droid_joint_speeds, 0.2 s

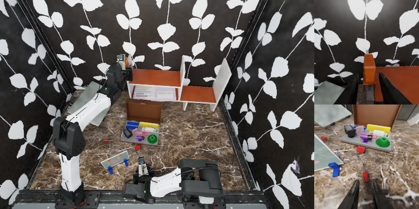R joints 88 101 43 -12 58 66, 152 -1 44, 85 15 -50, 18 -98 1, 28. L joints -24 116 107 6 -19 0, 591 103 354, 99 -8 -6, -8 -100 -1, 46. Camera -131 -64 882, 65 -1 -76, 0 -100 2

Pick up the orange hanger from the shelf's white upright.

[0.00, 0.00, 0.00, 0.00, 0.00, 0.00, 0.71, 0.01, -0.01, -0.01, 0.02, 0.01, -0.01, 1.00]
